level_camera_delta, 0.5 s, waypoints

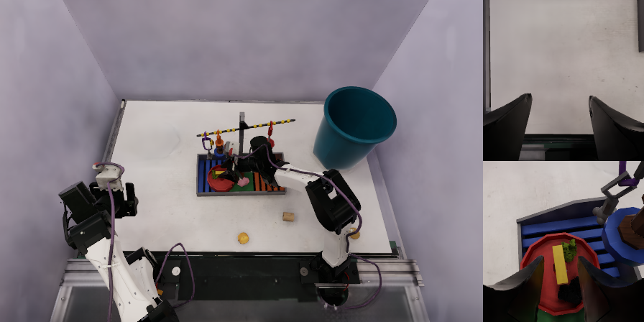R -53 888 460, -94 32 11, 12 1 99, 36. L -346 786 302, 0 65 76, 100 -1 0, 63. Camera 987, 2 87 49, 100 -2 0

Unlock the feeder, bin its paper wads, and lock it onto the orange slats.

R501500503499506500464 L500500500500500500501
